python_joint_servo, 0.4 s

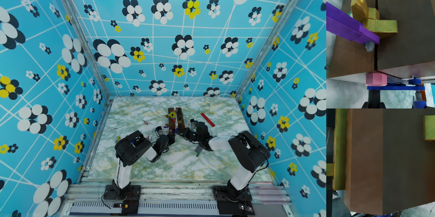R joints 30 102 39 33 -28 59, 344 -26 76, 46 78 -42, 3 -49 -87, 11. L joints -45 113 34 57 -9 -65, 344 11 40, 76 -52 -38, 1 -58 81, 11. Camera -118 69 883, 64 1 -77, 1 -100 -1
right.servo_j([0.518, 1.782, 0.684, 0.579, -0.487, 1.025])
right.gripper.move(0.011)
left.servo_j([-0.777, 1.970, 0.587, 0.993, -0.158, -1.139])
left.gripper.move(0.011)

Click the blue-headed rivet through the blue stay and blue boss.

right.servo_j([0.525, 1.782, 0.681, 0.578, -0.467, 1.029])
right.gripper.move(0.000)
left.gripper.move(0.025)
